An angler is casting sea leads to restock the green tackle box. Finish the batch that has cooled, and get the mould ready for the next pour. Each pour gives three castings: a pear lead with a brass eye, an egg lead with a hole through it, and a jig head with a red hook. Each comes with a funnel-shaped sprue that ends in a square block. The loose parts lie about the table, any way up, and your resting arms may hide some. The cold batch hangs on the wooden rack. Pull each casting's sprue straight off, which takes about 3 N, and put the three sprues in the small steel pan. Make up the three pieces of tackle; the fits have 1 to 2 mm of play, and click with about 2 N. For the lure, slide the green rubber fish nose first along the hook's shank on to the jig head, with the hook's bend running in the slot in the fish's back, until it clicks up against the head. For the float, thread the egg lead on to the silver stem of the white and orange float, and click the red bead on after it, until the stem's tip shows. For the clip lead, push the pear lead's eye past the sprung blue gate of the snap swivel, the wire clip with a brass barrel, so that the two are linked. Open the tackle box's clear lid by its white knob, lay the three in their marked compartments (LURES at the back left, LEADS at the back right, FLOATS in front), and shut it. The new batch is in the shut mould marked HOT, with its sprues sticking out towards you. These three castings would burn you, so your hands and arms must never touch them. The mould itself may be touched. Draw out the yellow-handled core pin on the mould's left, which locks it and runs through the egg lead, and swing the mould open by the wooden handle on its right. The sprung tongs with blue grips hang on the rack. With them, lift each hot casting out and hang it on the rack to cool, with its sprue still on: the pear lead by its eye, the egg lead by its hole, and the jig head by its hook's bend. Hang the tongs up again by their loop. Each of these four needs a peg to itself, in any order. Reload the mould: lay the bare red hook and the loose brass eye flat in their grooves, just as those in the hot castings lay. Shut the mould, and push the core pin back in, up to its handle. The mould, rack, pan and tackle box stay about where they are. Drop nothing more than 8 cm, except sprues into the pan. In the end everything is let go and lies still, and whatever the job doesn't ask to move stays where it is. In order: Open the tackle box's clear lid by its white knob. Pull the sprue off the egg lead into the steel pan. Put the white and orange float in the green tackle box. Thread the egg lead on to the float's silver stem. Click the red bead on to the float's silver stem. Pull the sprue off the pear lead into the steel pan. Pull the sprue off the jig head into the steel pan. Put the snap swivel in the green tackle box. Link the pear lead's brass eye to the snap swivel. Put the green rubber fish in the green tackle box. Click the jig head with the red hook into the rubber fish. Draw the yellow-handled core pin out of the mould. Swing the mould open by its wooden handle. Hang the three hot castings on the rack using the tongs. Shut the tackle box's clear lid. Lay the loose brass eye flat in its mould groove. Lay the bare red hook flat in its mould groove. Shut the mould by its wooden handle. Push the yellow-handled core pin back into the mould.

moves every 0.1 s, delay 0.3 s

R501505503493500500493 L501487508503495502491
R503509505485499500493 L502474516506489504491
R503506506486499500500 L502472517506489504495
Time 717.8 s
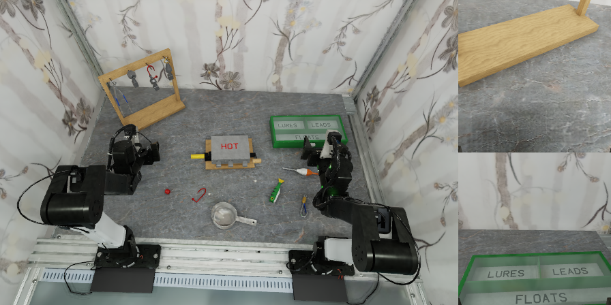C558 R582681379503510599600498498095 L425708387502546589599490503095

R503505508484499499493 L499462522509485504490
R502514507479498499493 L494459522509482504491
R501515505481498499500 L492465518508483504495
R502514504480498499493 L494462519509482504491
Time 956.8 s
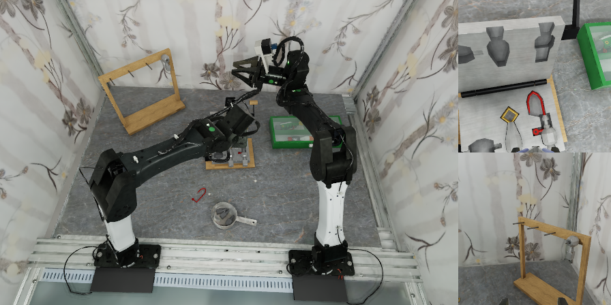C558 R506638414402492515515499599031 L511679378520574564598486486021

L501500494500490505490
L500500494500491505490
L498498497501492504490
L496496499502492504490
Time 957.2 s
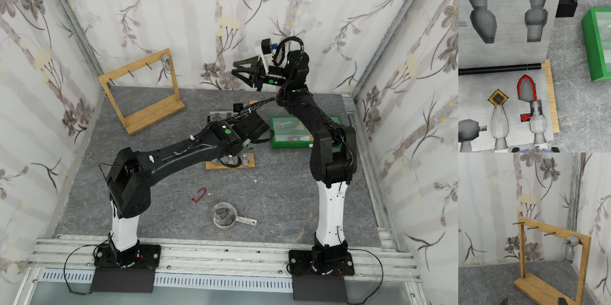C558 R506638414402492515515499599031 L515682374513578561599488494021

L496496499502493504490
L498495499502494504490
L498496498502494504490
L496495500503495504490
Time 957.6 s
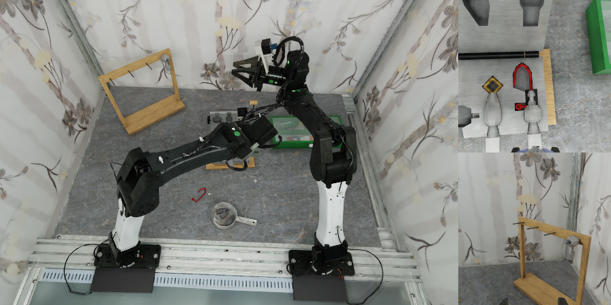C558 R506638414402492515515499599031 L518684372509580560599490499021

L493494501503495503490
L492493503504496503490
L492491504504496503490
L493491504504497503490
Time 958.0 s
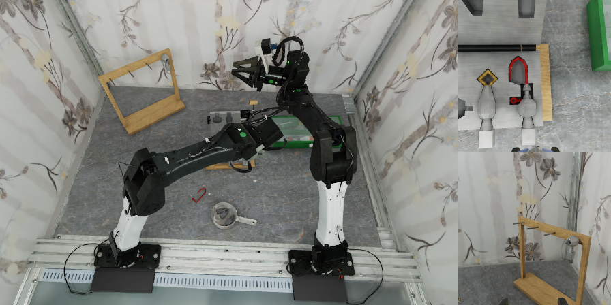C558 R506638414402492515515499599031 L520685370507581558600491501021

L493491504504497503490
L494493504504498503490
L495496503503498502490
L497497501
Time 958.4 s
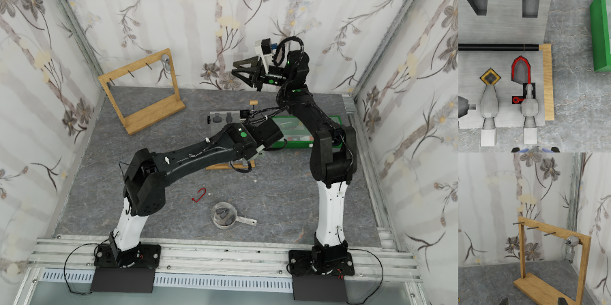C558 R506638414402492515515499599031 L519685370505581559600492503021

L499498500
hold
hold
L501499500499501499514
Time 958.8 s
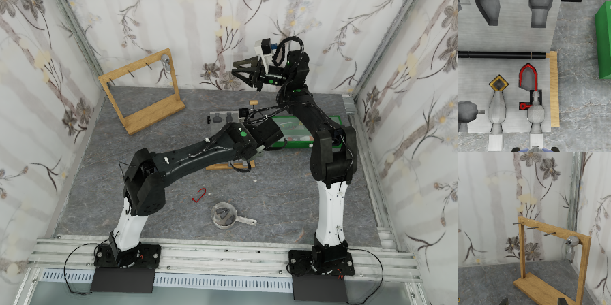C558 R506638414402492515515499599031 L518684371502579561600494505021

L501499500499501499508
L501499500499501499506
hold
hold
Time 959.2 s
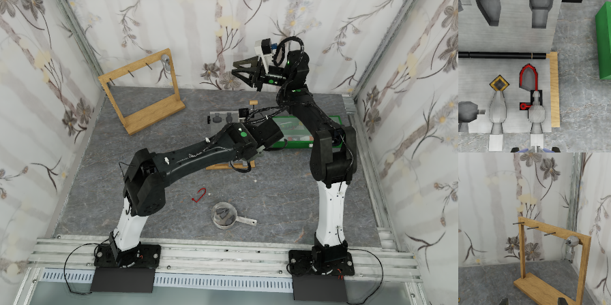C558 R506638414402492515515499599031 L518683371502579562600494505027

hold
hold
hold
hold
hold
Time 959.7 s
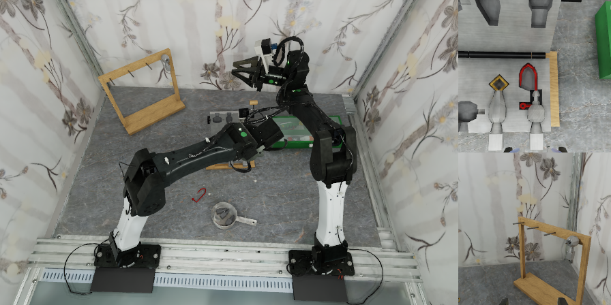C558 R506638414402492515515499599031 L518684371502579561600494505030

hold
hold
L500506503500499501500
L500512507499498502500
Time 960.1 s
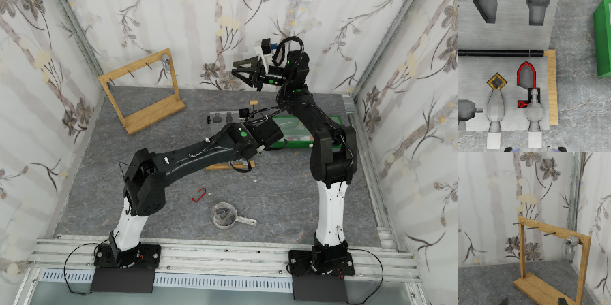C558 R506638414402492515515499599031 L518684371503579561600493504030

L500512507499498502500
L500519507498498504500
L497523507498498505500
L497524507498498505500
L496519507498498504500
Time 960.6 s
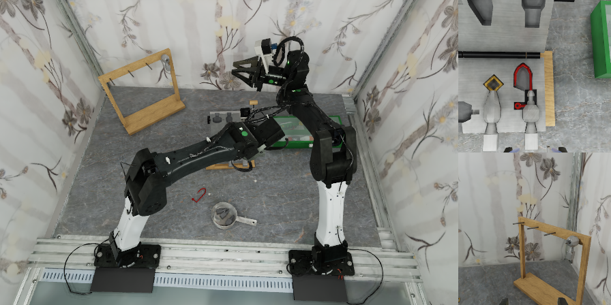C558 R506638414402492515515499599031 L519684372503579561600493504030

L496518507498498504500
L496517507499498503500
L496518507498498504500
L497519506498498504500
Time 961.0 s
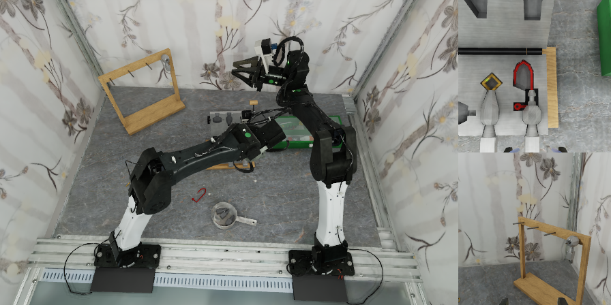C558 R506638414402492515515499599031 L520688372501580560600496504030

L497520506498498504500
L496518505498498504500
L495515504499498503500
L495515504499498503500
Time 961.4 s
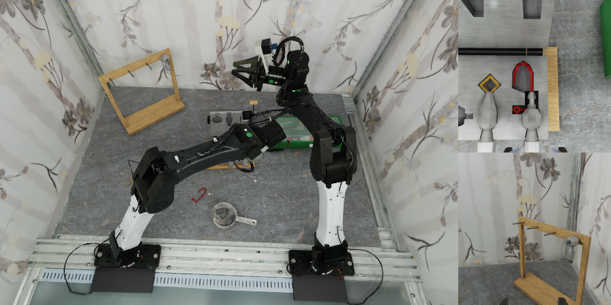C558 R506638414402492515515499599031 L520690373500581559600497505030

L495516504498498503500
L495516504498498503500
L495516504498498503500
L495515503499498503500
